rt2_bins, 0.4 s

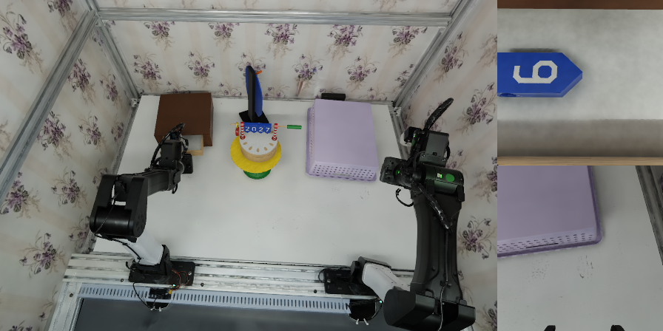R 263 -358 257, 55 -12 -83, -21 -98 0, 32. L 400 302 43, 69 8 -72, 11 -99 0, 39. Camera -140 16 950, 50 3 -86, 5 -100 -1

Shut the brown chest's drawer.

0 128 128 128 128 128 128 164 155 131 128 128 128 128 146
